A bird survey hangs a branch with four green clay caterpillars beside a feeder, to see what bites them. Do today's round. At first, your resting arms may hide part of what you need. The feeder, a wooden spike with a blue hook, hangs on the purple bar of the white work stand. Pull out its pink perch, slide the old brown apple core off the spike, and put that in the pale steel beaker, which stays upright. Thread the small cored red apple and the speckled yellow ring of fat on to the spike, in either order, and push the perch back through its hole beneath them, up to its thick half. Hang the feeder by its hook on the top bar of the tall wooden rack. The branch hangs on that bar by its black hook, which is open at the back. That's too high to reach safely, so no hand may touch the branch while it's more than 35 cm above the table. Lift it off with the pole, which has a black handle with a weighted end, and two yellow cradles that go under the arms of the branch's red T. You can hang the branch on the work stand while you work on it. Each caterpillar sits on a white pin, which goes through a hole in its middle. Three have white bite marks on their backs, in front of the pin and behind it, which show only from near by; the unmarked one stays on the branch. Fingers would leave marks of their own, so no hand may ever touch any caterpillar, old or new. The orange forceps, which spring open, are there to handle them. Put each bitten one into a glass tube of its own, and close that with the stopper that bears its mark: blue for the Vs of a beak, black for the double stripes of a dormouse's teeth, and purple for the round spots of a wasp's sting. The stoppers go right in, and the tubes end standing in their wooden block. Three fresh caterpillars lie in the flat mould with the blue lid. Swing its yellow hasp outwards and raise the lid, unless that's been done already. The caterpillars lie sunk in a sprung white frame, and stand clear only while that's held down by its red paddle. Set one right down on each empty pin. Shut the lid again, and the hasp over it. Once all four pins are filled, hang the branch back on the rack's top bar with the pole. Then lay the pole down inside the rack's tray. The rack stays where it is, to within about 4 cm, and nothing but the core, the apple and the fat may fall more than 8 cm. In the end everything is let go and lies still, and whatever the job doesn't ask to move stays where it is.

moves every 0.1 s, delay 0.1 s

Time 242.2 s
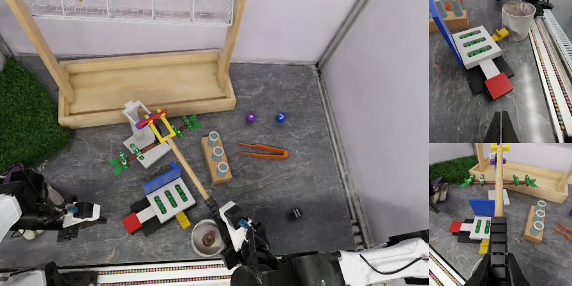C563 R523660286449547572581499558020 L453693288584555503504499400000

R484497507499496503490
R481496506499495504490
R480496506499494505490
R479495506499494506490
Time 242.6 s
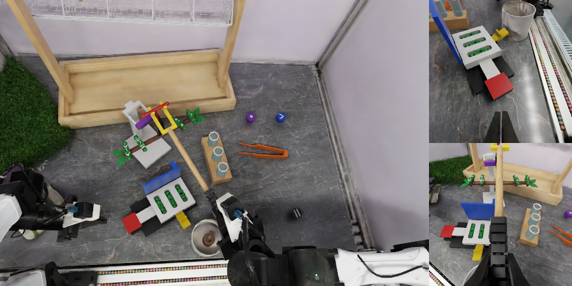C563 R522661292452547574583497556020 L453693288584555503504499400000

R478494506499494506490
R478493505499494506490
R480493504499494506490
R482493504499495506490
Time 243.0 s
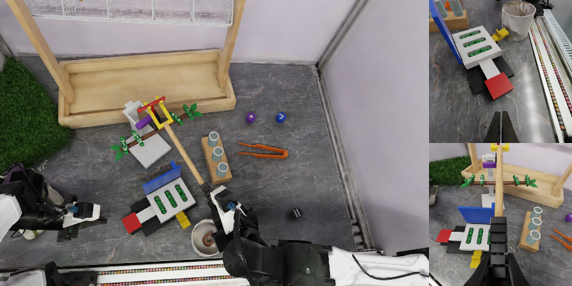C563 R519662295452547574583496556020 L453693288584555503504499400000

R483494503498495506490
R485494501498495506490
R486493498498495507490
R486495496499495508490
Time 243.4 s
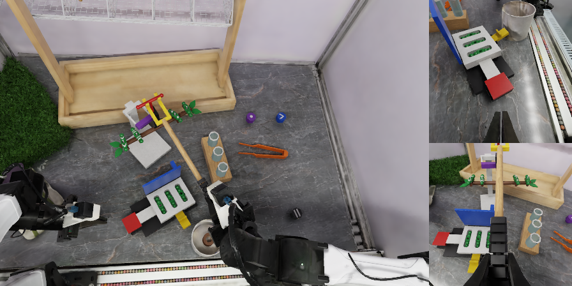C563 R518662297453548574583495556020 L453693288584555503504499400000

R486499495499495508490
R486503494499495508490
R486504493499494508490
R487503494499495509490
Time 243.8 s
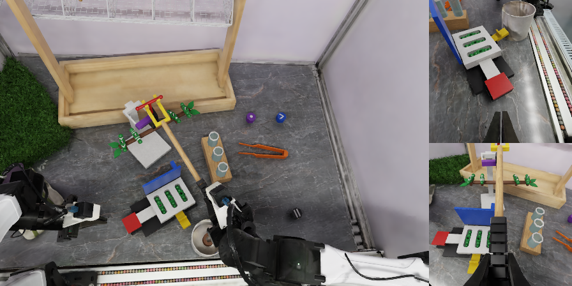C563 R517665297452547574583496556020 L453693288584555503504499400000

R489505494498495508490
R490506494498495507490
R490507494498495507490
R490508493498495506490
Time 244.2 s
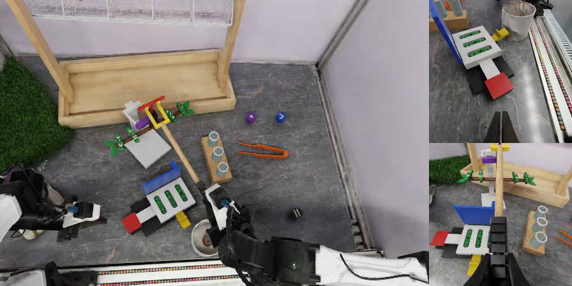C563 R517669297451546574583497556020 L453693288584555503504499400000

R490508493498495506490
R490505493498495506490
R490504493498495506490
R491503493498495506490
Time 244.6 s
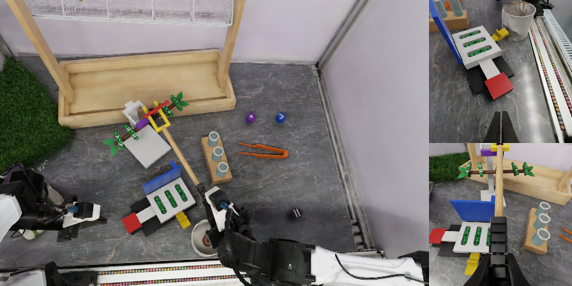C563 R517673297451546574583497556020 L453693288584555503504499400000

R491504493498495505490
R492504493498495505490
R491502493498495505490
R491499493498496505490
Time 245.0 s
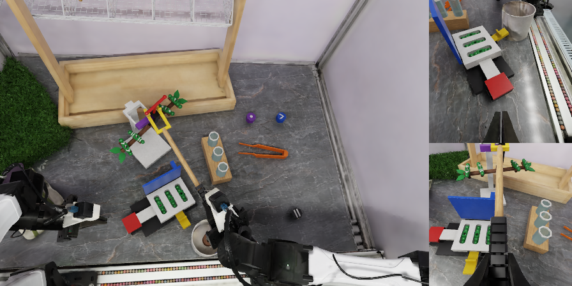C563 R518675297452546574583497556020 L453693288584555503504499400000

R490496493498496505490
R490496493498495505490
R490496493498495505490
R491496493498496505490
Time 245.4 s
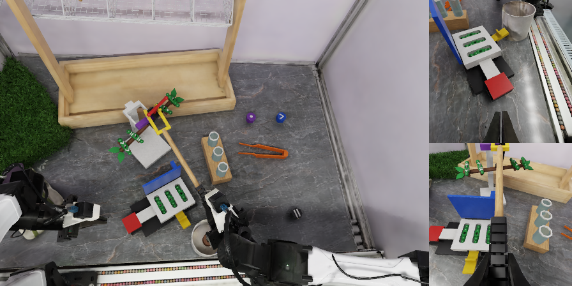C563 R517675297451546574583497556020 L453693288584555503504499400000

R491497494498496504490
R493498495497496504490
R495499496498497503490
R497499498
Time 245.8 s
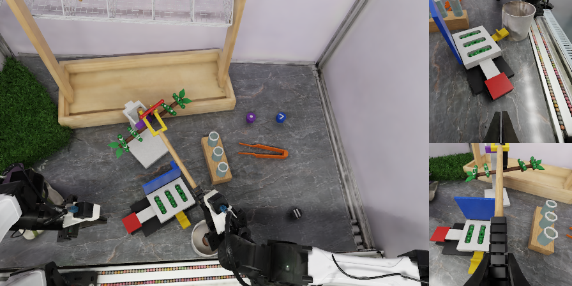C563 R516675296448545572581500558020 L453693288584555503504499400000

hold
hold
hold
hold
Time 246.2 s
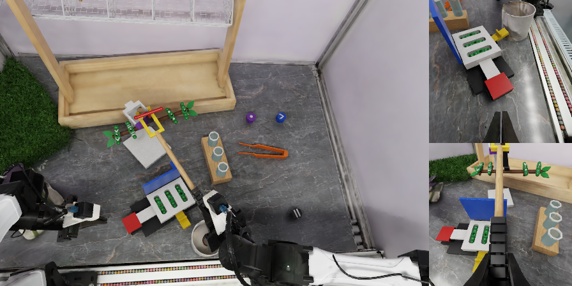C563 R515674295446545571580502560020 L453693288584555503504499400000

hold
hold
hold
R506501496500501498490
R510502493
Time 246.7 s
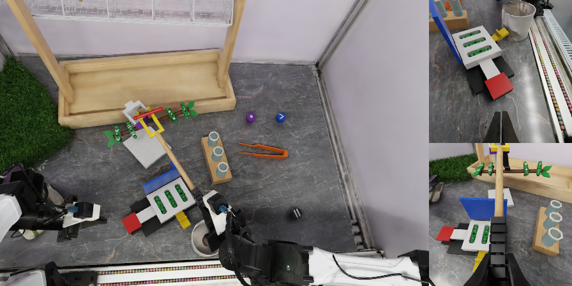C563 R515674295446545571580502560020 L453693288584555503504499400000

R513501489500502497490
R515502488500503497490
R517501489500503496490
R518496491501504496490
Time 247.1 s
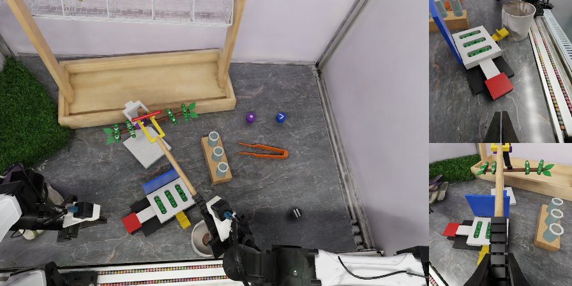C563 R517674290444545569579504561020 L453693288584555503504499400000

R518490493501504496490
R516485493502504496490
R513478495502504498490
R511475496502504499490
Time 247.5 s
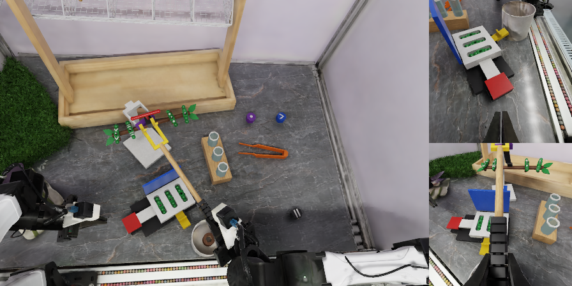C563 R519672287444546569578503562020 L453693288584555503504499400000

R511467499502504498490
R511461501503504498490
R511473502503504496490
R511490501503504495490
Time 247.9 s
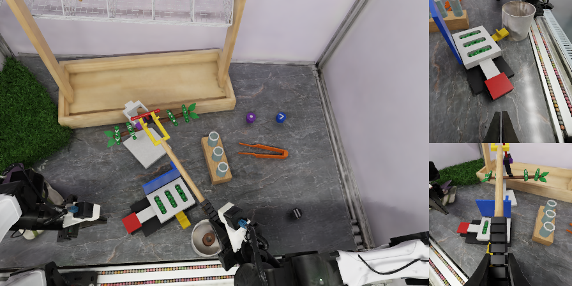C563 R520661285442544568578508562020 L453693288584555503504499400000

R510504502503503493490
R509504502503503493490
R508501504503503495490
R507500504503503496490
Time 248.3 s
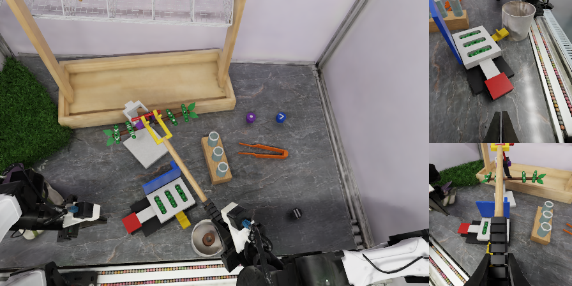C563 R521660284443545569579507561020 L453693288584555503504499400000

R506500504503503496490
R505500503503503496490
R505499503503502497490
R503498502502501498490
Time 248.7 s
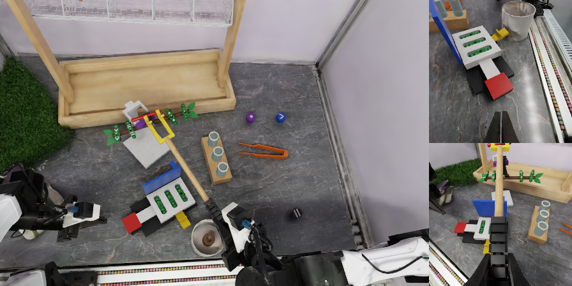C563 R522661285445546570580504560020 L453693288584555503504499400000

R502496501
R500497501
R500497500
hold
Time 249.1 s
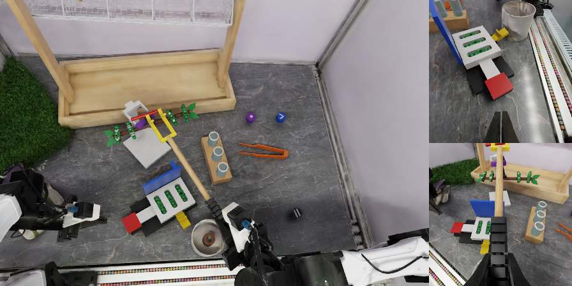C563 R523660285447546571581502559020 L453693288584555503504499400000

hold
hold
hold
hold
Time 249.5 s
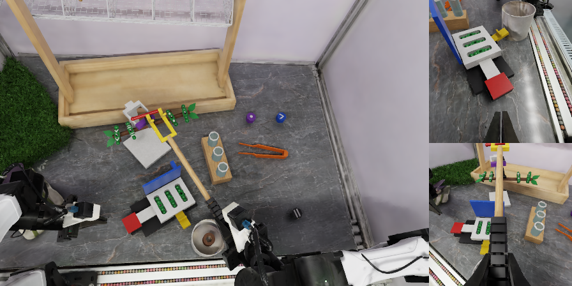C563 R523660285447545571581502559020 L453693288584555503504499400000

hold
hold
hold
hold
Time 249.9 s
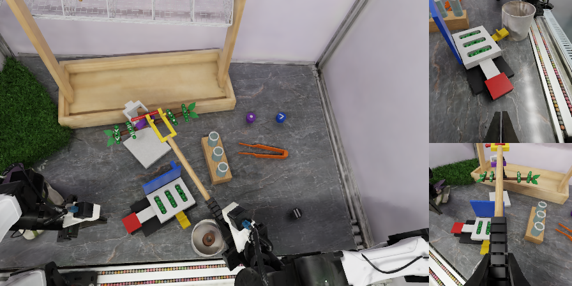C563 R523660285447545571581502559020 L453693288584555503504499400000

hold
hold
hold
hold
hold
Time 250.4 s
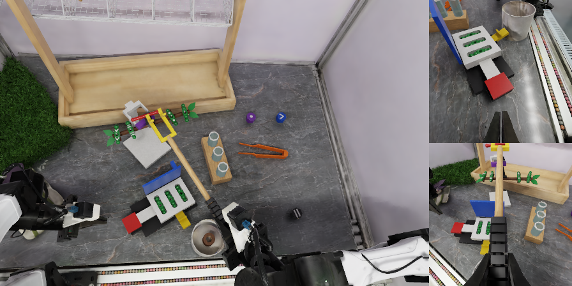C563 R523660285447545571581502559020 L453693288584555503504499400000

hold
hold
hold
hold
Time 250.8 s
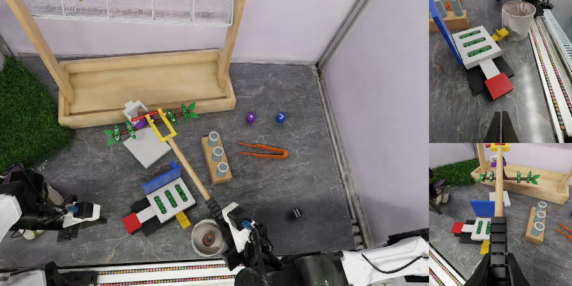C563 R523660285447545571581502559020 L453693288584555503504499400000

hold
hold
hold
hold
hold
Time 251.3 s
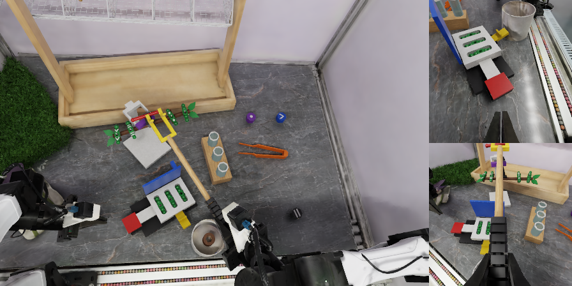C563 R523660285447545571581502559020 L453693288584555503504499400000

hold
hold
hold
hold
hold
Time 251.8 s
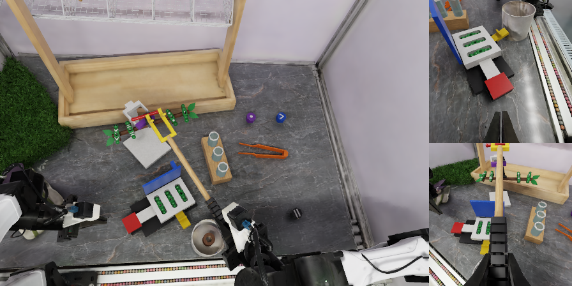C563 R523660285447545571581502559020 L453693288584555503504499400000

hold
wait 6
R499502500498499498490
R498503500497497497490
R499503502496498496490
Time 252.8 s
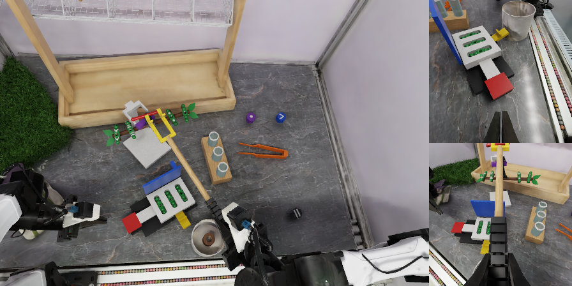C563 R523660285445546570580502561020 L453693288584555503504499400000

R500502504497499496490
R501502503498500497490
R501503502498499497490
R498504504
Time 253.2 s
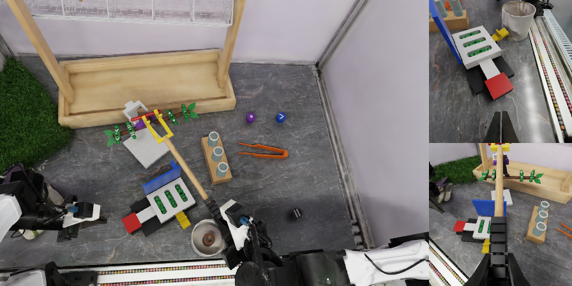C563 R522659285445548568579502561020 L453693288584555503504499400000

R494502508499499498490
R491501510
R487499511
R486498512500498502490
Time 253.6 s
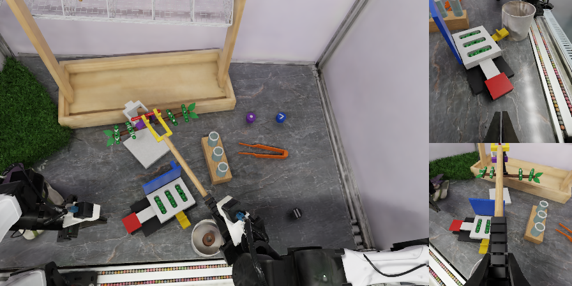C563 R521660288448551569579500561020 L453693288584555503504499400000

R485498512500498503490
R487499511500498503490
R488502510
R490504509499498500490
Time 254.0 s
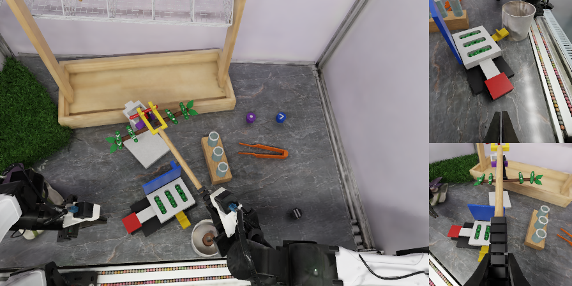C563 R518659292447550569580500561020 L453693288584555503504499400000

R492505509
R494505505
R495503503
R495507501
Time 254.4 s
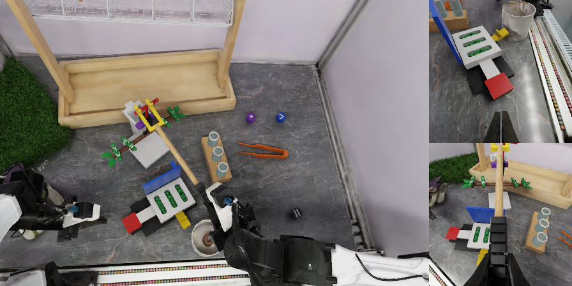C563 R517660294448551569579499561020 L453693288584555503504499400000

R496510501499500502490
R496515501
R497519500499500502490
R497520500
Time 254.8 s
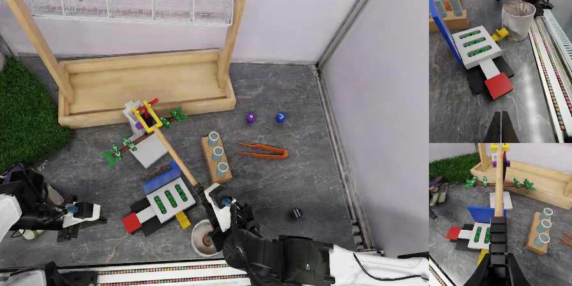C563 R516662294447550568579500562020 L453693288584555503504499400000

R498520500
R499518501499501503490
R500518500499501503490
R501519500
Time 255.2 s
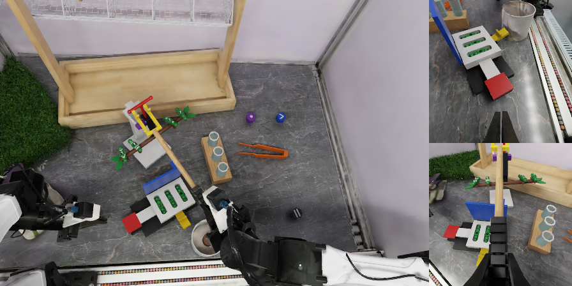C563 R516667294447550568579499562020 L453693288584555503504499400000

R500517500499501503490
R499514500499501503490
R499511500499501504490
R500510500499500503490
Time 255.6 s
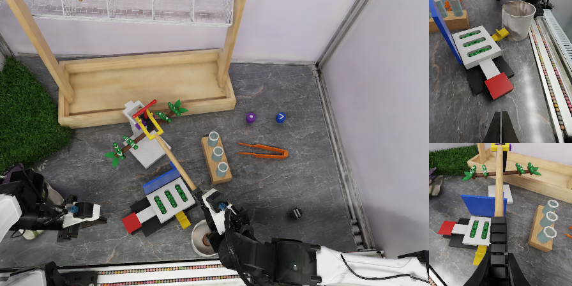C563 R516671294448551568579499561020 L453693288584555503504499400000

R501512499
R501512499
R500510499
R499507499
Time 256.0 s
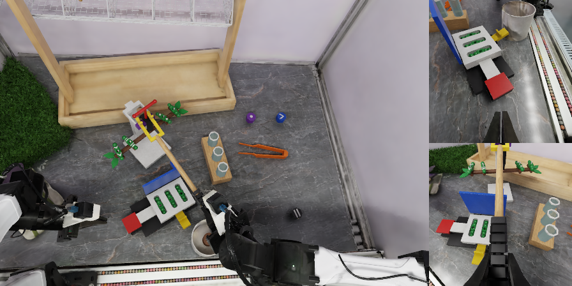C563 R517674294448551568579499561020 L453693288584555503504499400000

R500505499
R500505499
R500505499
R499504499
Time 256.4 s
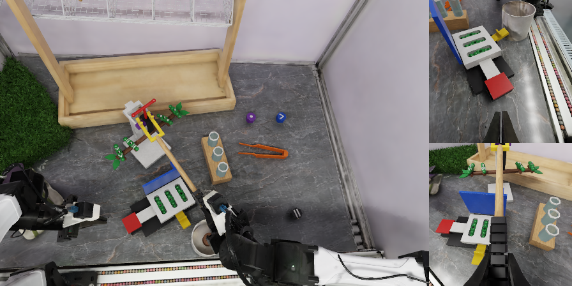C563 R517674294447550568579499561020 L453693288584555503504499400000

R499503500
R500502500
hold
hold
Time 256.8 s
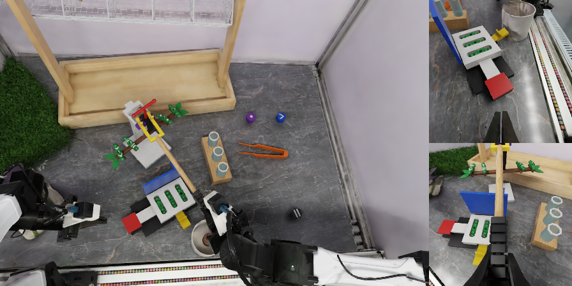C563 R516675294446550568579501562020 L453693288584555503504499400000

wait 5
R504501498500500498490
R508501497499500497490
R511500496499500497490
R513499496500501497490
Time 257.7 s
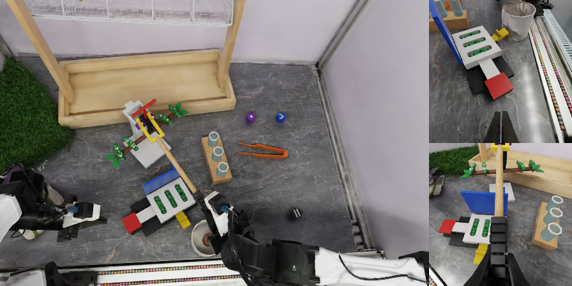C563 R517674293446550567579502562020 L453693288584555503504499400000

R513499495500502497490
R512498493500503498490
R513496490501503499490
R514494487502503500490
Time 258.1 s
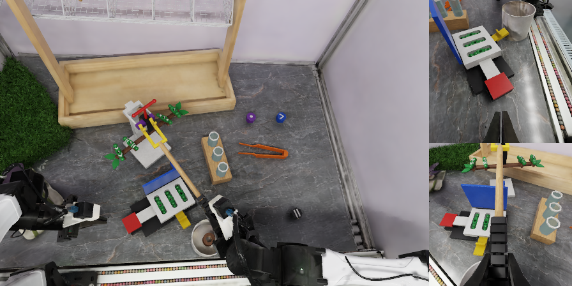C563 R520675290445552566577502563020 L453693288584555503504499400000

R523493486502504500490
R531495487501507499490
R539495506499512496490
R543495525498516494490
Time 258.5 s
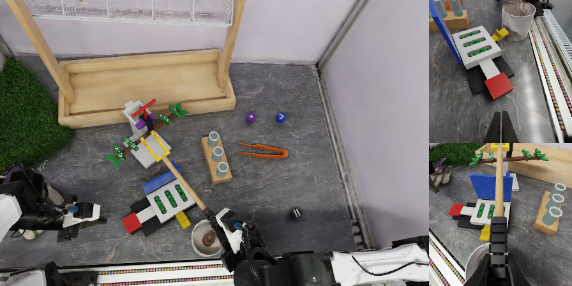C563 R524676283443554563575503566020 L453693288584555503504499400000

R541494535498517493490
R537497533496513492490
R531498528494507492490
R520498519496502493490
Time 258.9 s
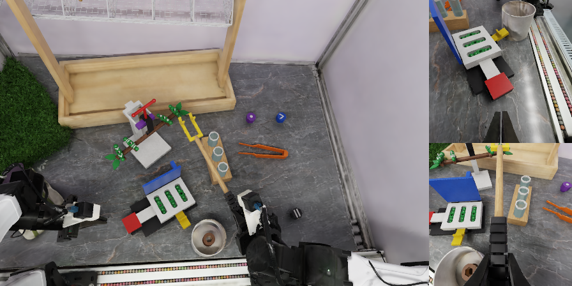C563 R537676295460558571588503547020 L453693288584555503504499400000

R517498517496499494490
R515497518495497496490
R513495518497499497490
R512493521498498499490
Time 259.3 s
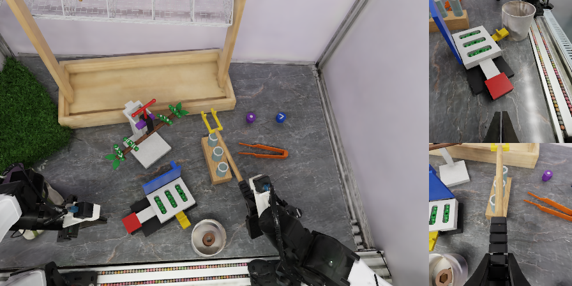C563 R549679304474567570594500535020 L453693288584555503504499400000

R508493523498496500490
R510491524
R511491526501498501490
R511490527502497502490
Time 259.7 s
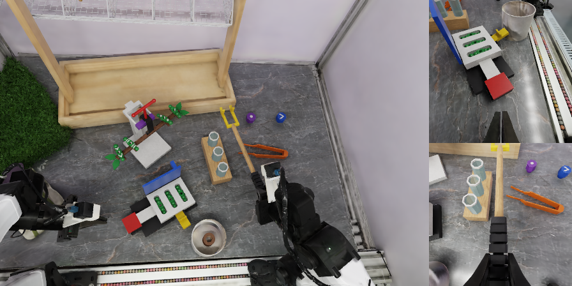C563 R554682309477571566595501532020 L453693288584555503504499400000

R518492532502500502490
R522493534503500502490
R522492534505499503490
R524491534506499503490
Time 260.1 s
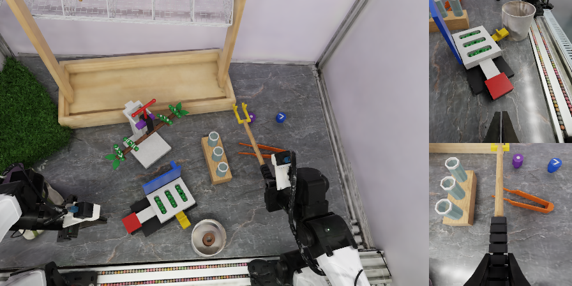C563 R564685317482575564597504523020 L453693288584555503504499400000

R514488527507497502490
R515489525508497502490
R520489525509498502490
R531494528508501502490
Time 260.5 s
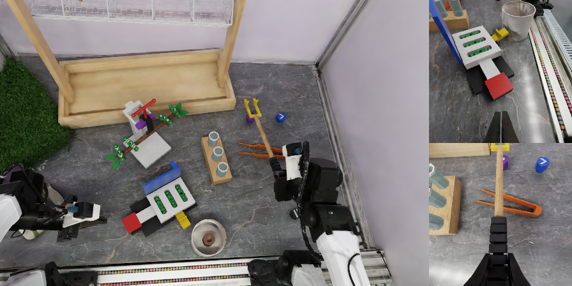C563 R572687324482574565598506519020 L453693288584555503504499400000

R522494522507500501490
R521495519508499501490
R525496518510499500490
R535502517510502501490
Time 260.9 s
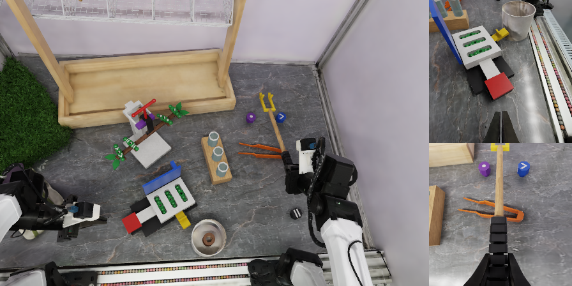C563 R580688328485572568599508514020 L453693288584555503504499400000

R525503513508500500490
R523504509509500499490
R526504506511500498490
R534509503512503498490
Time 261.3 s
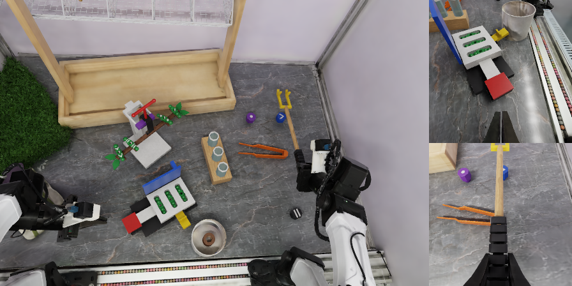C563 R592692331490567573599508507020 L453693288584555503504499400000

R525505504510501498490
R521504500512500496490
R522504496514501494490
R528511489515503494490
